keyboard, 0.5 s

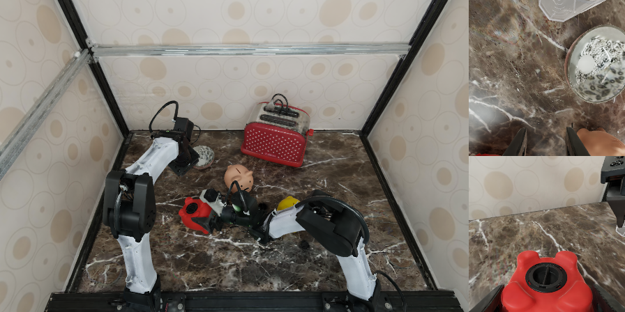R -116 774 416, -92 24 30, 31 0 95, 77. L -175 759 581, 0 95 32, 70 -23 68, 34. Camera 879, 0 77 64, 100 0 0

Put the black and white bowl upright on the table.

R> x40 L> a4 f18 w32 i5 e3 j5 z6
